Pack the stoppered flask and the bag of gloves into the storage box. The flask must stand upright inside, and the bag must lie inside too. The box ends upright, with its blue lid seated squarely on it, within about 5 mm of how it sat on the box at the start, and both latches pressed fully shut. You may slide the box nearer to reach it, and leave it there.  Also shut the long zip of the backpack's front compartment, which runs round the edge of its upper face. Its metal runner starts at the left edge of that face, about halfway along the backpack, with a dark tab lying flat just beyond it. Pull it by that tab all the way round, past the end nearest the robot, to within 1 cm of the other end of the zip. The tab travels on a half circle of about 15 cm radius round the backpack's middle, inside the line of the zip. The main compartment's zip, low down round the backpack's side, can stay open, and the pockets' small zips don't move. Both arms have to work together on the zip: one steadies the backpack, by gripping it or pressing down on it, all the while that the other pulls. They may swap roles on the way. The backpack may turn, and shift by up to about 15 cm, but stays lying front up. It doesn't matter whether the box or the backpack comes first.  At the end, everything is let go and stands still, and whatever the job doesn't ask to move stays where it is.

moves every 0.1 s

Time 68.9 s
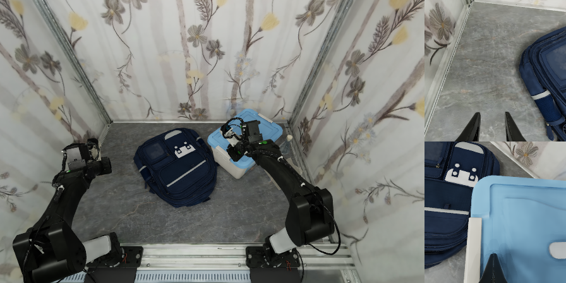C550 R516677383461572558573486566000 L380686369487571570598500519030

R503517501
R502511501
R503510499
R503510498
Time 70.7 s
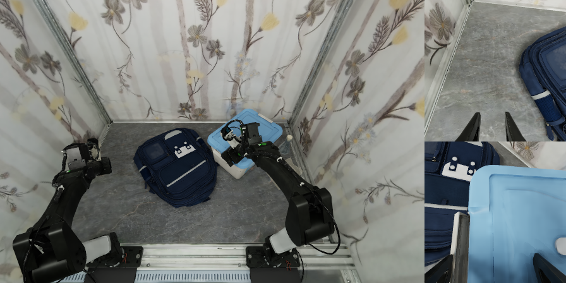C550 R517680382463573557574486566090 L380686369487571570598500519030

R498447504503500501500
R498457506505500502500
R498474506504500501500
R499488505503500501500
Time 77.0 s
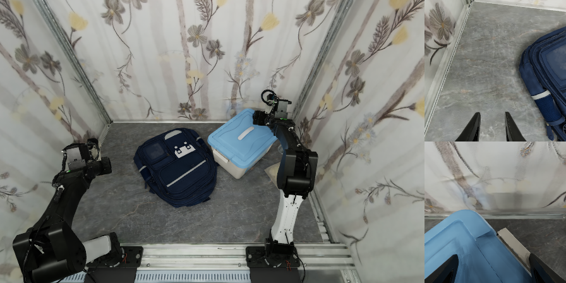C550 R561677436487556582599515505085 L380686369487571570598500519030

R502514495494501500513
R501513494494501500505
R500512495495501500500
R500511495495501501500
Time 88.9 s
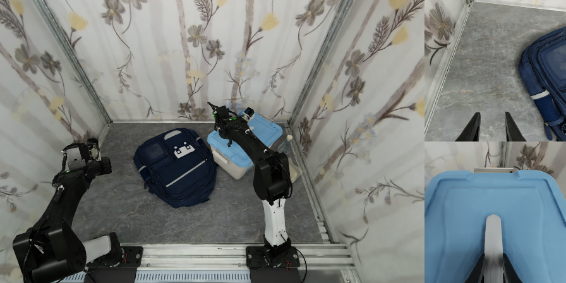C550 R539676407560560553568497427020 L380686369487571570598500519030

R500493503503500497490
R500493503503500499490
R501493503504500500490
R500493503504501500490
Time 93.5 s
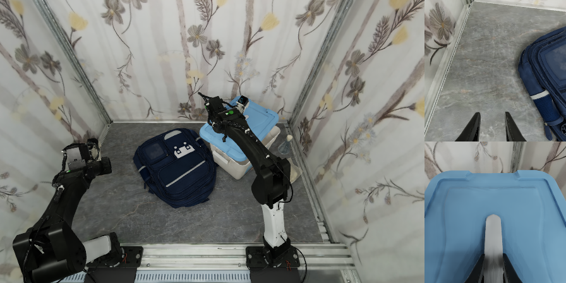C550 R528657405554555564576501435020 L380686369487571570598500519030

R461513490495485500490
R459510491497484501490
R452510488497481501490
R444510486497478502490
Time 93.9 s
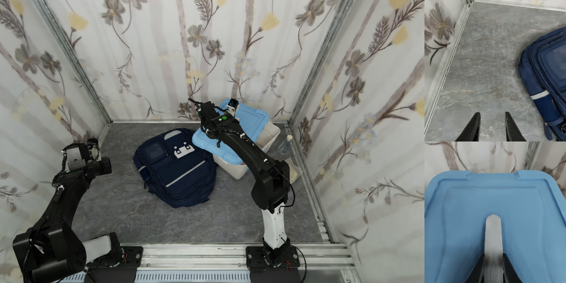C550 R518658401546555570584499446020 L380686369487571570598500519030

R441510487497478502490
R444511488496478502490
R445512488496479502490
R445513487496478502490
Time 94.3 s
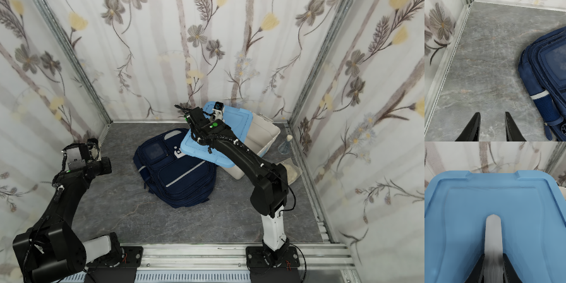C550 R504658397532556576592499462020 L380686369487571570598500519030

R445512486497478502490
R444511485497477502490
R443509485497477502490
R443509485497477502490
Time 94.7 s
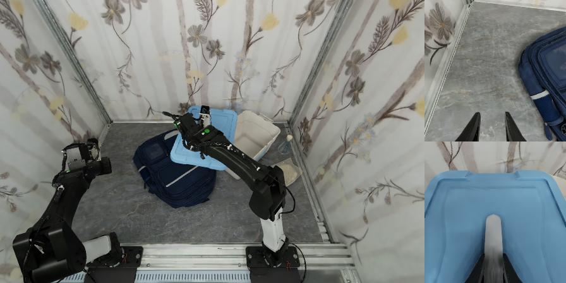C550 R490659392518557580598498479020 L380686369487571570598500519030

R442509485497477502490
R440509485497477502490
R439510485497477502490
R437510486497477503490
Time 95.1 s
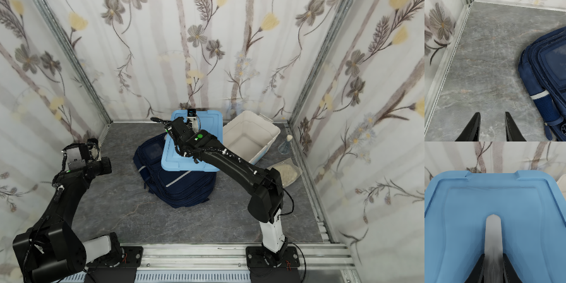C550 R477657387504557582600499497020 L380686369487571570598500519030

R435513487497477502490
R433518487497477502490
R446522491496481501490
R448529490496482501490
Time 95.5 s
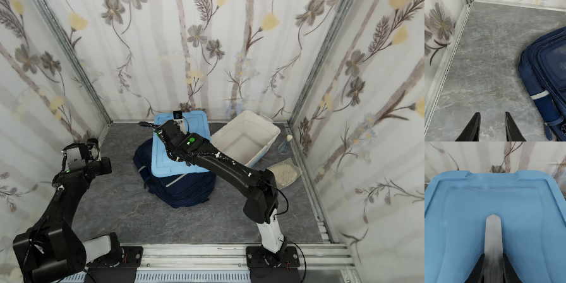C550 R465658383490558581599499512020 L380686369487571570598500519030

R447533490497482501490
R441537488497480501490
R449536489497483501490
R458549491496485500490
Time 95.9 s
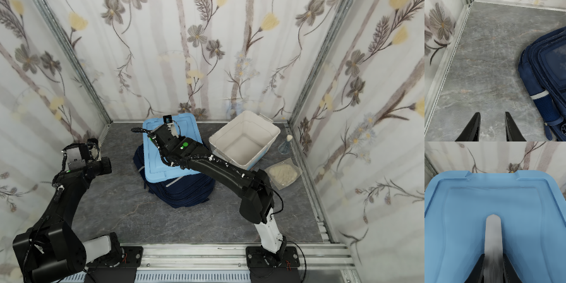C550 R456661380481558579597500523020 L380686369487571570598500519030

R467558494496488500490
R470565495497490501490
R472551495498491502490
R472548496499491504490
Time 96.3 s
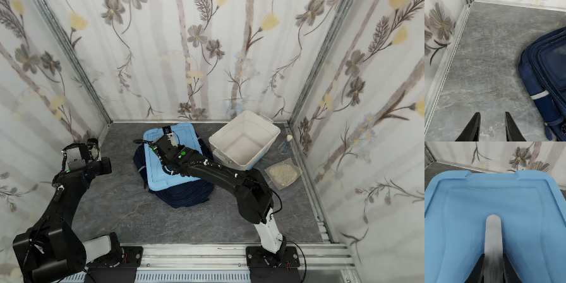C550 R454674379481560577597497526020 L380686369487571570598500519030

R473549497499492505490
R476558496498492504490
R478551495498492503490
R478553496498493503490
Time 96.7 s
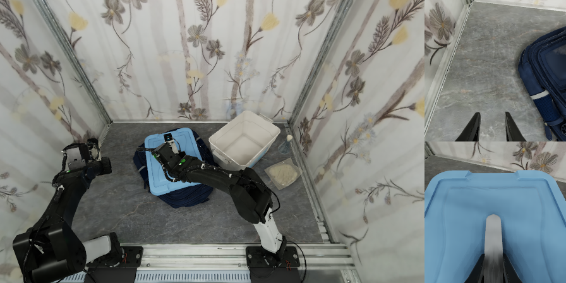C550 R453686380479560578596498527020 L380686369487571570598500519030

R478554496499493503490
R479561496498493503490
R481553495498493502490
R481551494498493502490
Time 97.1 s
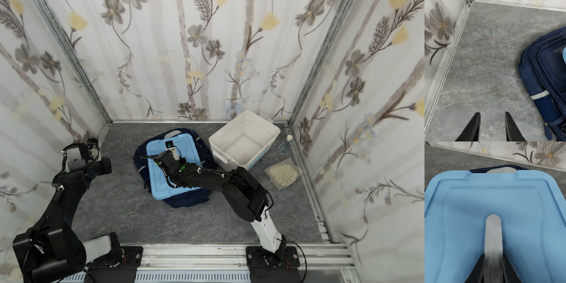C550 R453698380479560578596498527020 L380686369487571570598500519030

R482546494498493503490
R482538494499493503490
R483532493498493502490
R484526492498493502524
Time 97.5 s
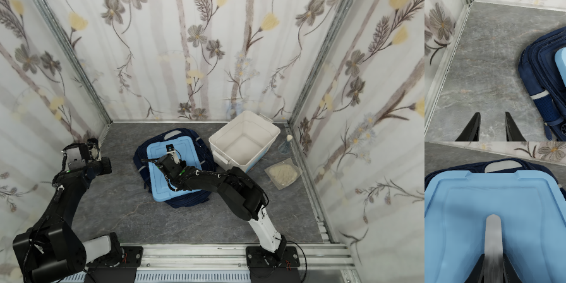C550 R452703380479559578596499527020 L380686369487571570598500519030

R485522492498493502524
R486524491497493501517
R490528489495493498500
R492530488494493497500
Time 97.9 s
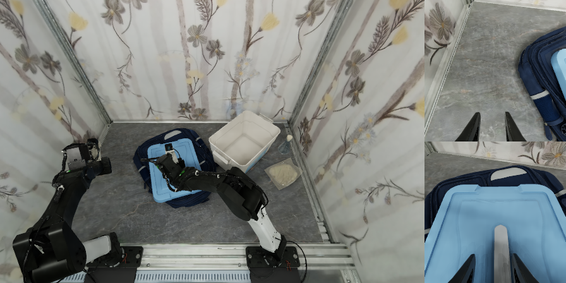C550 R449701381474555579596503529042 L380686369487571570598500519030

R496529489494495496500
R499505493496497497500
R501486495496498497500
R501472495496498497500
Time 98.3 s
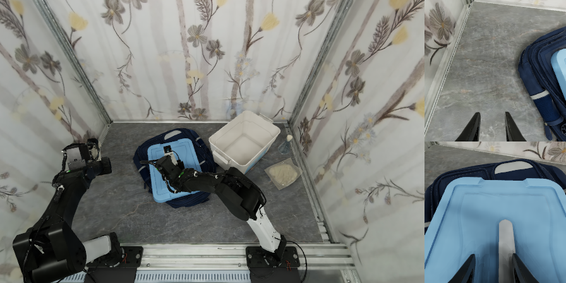C550 R448704379473558577595502532042 L380686369487571570598500519030

R502457495497499498500
R502458497
R503461499
R503467500
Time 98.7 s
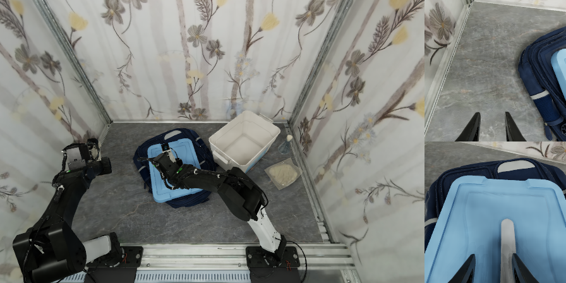C550 R448700378474562574594500533042 L380686369487571570598500519030

R502471500502501502500
R501471501502501503500
R500470502503501504500
R500471502503501504500
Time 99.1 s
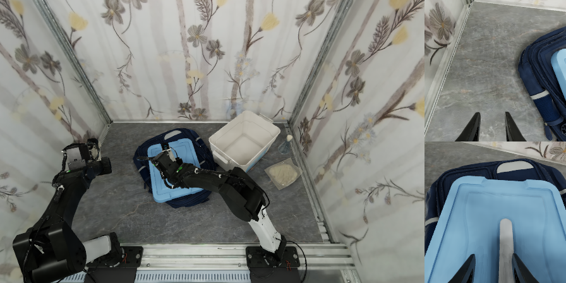C550 R448699378474562574594499534042 L380686369487571570598500519030

R500477502502501504500
R501489502
R502501501
R502508501
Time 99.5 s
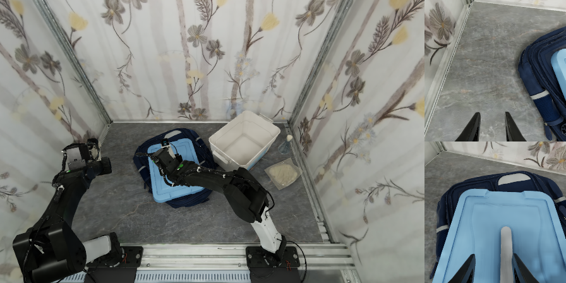C550 R447691378472559575594502534042 L380686369487571570598500519030

R502507501
R501507501
R501506501
R501506501
R501506501
R501506501
R501506501
R501506501
R510501499498504500505
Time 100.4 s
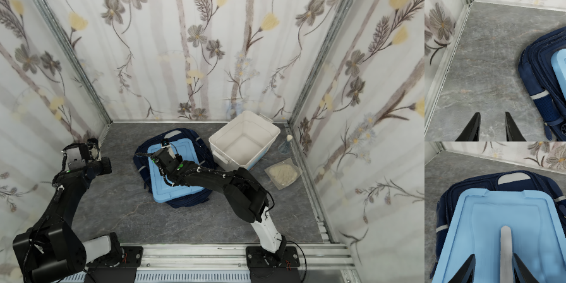C550 R448692378472560575594503533043 L380686369487571570598500519030

R519495497497508501505
R531488494495512502512
R541478492493516503510
R542468492494516505506
